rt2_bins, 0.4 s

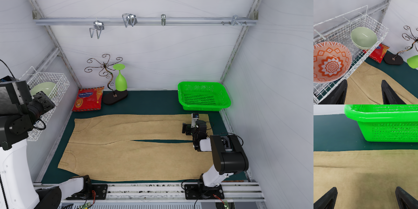R 387 -285 52, 86 8 -50, 6 -100 -7, 91. L 223 396 459, 75 46 -48, 60 -79 17, 54. Camera -142 -52 867, 65 -1 -76, 0 -100 1

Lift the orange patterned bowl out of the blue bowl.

0 128 128 128 128 128 128 0 114 166 125 116 133 164 126
